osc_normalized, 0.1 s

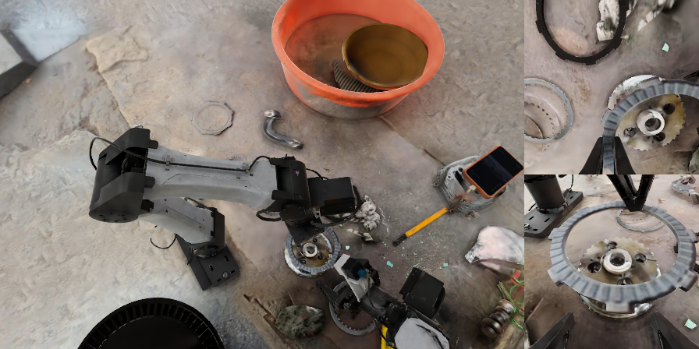R 207 26 37, -26 84 -47, 96 27 -4, 74. L 202 144 90, 21 -2 -98, -12 -99 0, 11. Camera 14 3 793, 22 37 -90, 86 -52 0

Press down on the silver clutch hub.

[-0.002, 0.013, -0.008, 0.000, 0.000, 0.000, -0.17, -0.003, 0.001, -0.002, -0.010, -0.001, 0.000, 1.00]
